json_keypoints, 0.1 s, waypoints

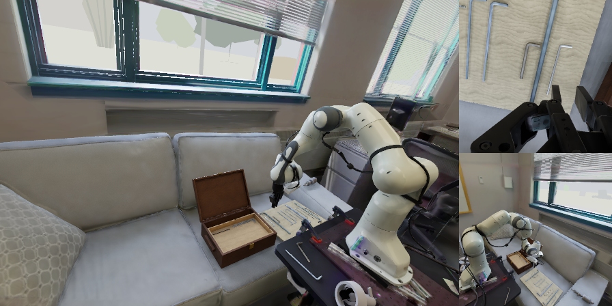R 520 -70 150, -11 0 -99, -23 97 3, 20. Camera -196 864 991, 73 -53 -43, -52 -84 16
{"arm": {"points": [532.7, -70.4, 269.0, 524.6, -89.1, 149.1, 515.4, -50.6, 150.3]}}

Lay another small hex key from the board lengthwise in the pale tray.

{"arm": {"points": [521.2, -124.0, 215.0, 513.0, -139.4, 94.7, 508.0, -100.8, 96.4]}}
